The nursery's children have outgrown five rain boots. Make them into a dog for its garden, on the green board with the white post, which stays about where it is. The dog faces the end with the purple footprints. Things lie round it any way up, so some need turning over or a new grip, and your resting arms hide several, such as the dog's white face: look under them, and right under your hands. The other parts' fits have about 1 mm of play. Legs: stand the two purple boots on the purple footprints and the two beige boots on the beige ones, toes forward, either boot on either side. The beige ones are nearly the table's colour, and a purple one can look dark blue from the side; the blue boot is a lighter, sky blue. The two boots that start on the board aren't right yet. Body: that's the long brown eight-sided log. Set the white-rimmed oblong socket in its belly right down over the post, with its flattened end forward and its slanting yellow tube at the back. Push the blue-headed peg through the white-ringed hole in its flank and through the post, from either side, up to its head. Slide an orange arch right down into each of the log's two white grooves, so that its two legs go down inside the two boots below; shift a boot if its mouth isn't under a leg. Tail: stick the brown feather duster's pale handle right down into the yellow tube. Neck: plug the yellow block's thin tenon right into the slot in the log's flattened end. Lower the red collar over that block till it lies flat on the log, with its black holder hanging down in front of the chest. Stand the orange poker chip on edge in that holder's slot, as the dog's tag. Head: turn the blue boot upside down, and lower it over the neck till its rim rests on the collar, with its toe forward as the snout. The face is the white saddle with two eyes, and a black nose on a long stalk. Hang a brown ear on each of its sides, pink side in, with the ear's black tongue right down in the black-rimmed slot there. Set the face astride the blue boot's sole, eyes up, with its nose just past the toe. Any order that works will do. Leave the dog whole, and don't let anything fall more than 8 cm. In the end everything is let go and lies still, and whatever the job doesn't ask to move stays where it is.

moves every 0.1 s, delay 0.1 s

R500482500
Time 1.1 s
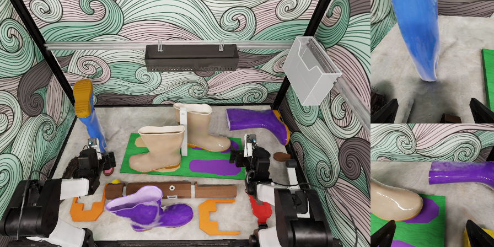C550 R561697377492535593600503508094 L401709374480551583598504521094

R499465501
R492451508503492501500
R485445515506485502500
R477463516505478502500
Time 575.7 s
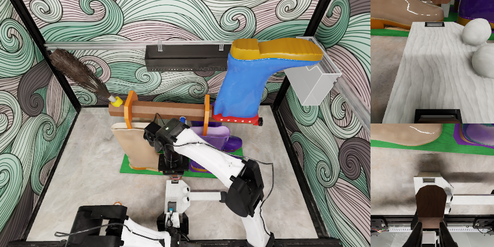C550 R489683334500600496600500500022 L487718314501549587600499500067

R497513511
R496513511
R496514511497499500500
R496514511
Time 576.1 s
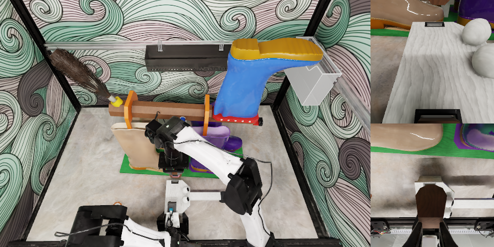C550 R489684337499600496600501499022 L487718314501549587600499500067

R496512509
R497510505
R497508503
R498508502
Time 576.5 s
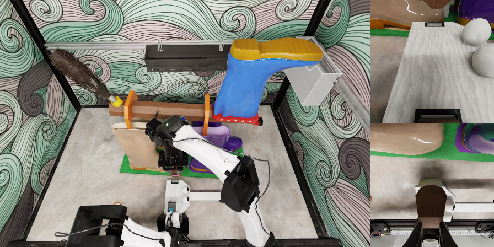C550 R489685339499600495600501499022 L487718314501549587600499500067

R498508502
R498508502
R498507502
R499506502
R499503502
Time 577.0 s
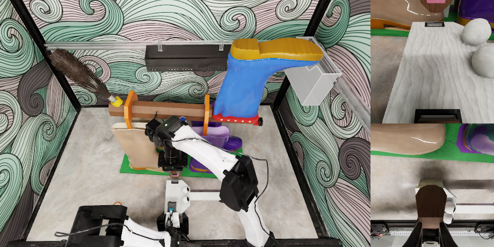C550 R488687339500600494600500500022 L487718314501549587600499500067

hold
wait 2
R500504500
R500509500
R500514499
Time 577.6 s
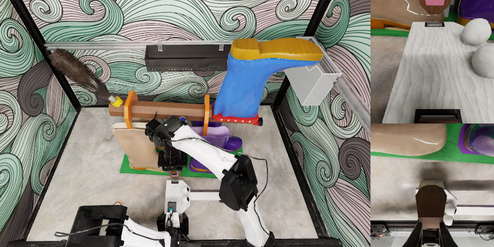C550 R488688340499600494600501500022 L487718314501549587600499500067

R502518498499501499500
R501516498
R500513498
R500508498
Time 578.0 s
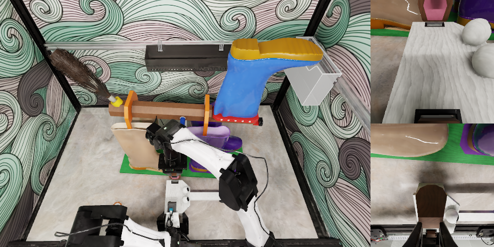C550 R488693340500600493600500500022 L487718314501549587600499500067

R501506498
R501505497
R502505496
R502505495
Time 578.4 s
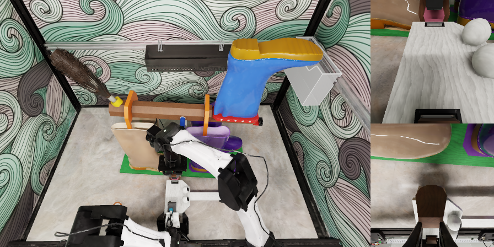C550 R488697340501600492600499500022 L487718314501549587600499500067

R501504495
R501502496
R500499496
R500496496
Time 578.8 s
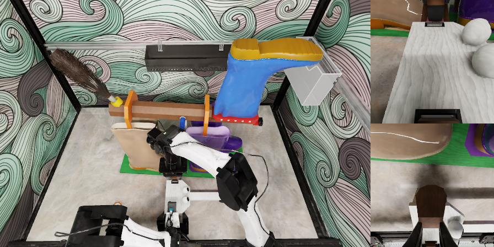C550 R488700340501600492600499500022 L487718314501549587600499500067

R501495495
R502495495
R502494495
R502493496
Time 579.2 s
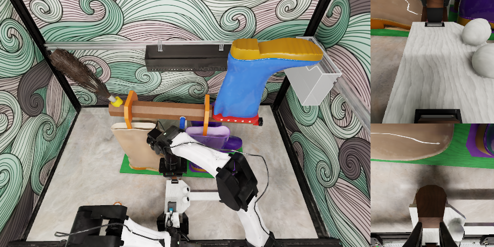C550 R488700340501600492600499500022 L487718314501549587600499500067

R501493497
R501495498
R500498498
R501501498
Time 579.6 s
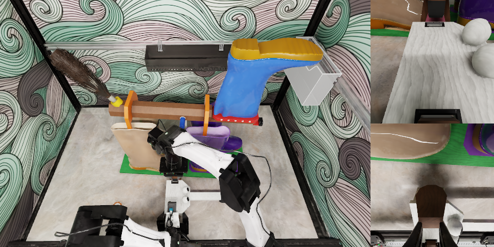C550 R488698339499600493600501499022 L487718314501549587600499500067

hold
hold
hold
hold
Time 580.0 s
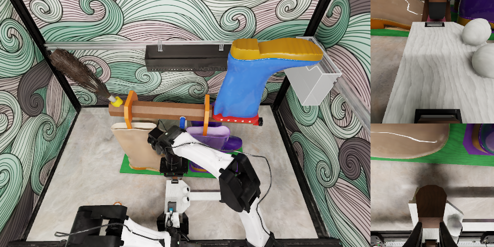C550 R489699339500600493600500499022 L487718314501549587600499500067

R499501499
R498503498499500500500
R499503498
R499502499
R500502500
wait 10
R499502501
R499503500
R499503500
R500503500
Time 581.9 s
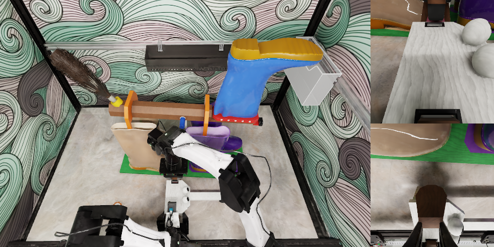C550 R488699338500600492600500499022 L487718314501549587600499500067

R500503500
R500503500
R499503500
R499504501
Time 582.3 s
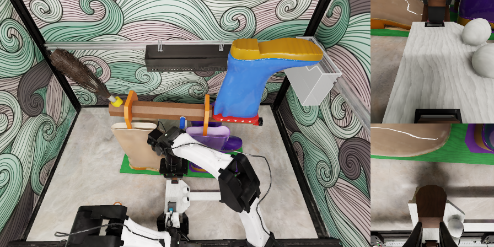C550 R488700338500600492600500499022 L487718314501549587600499500067

R499504501
R500504500
R500505500
R500505500
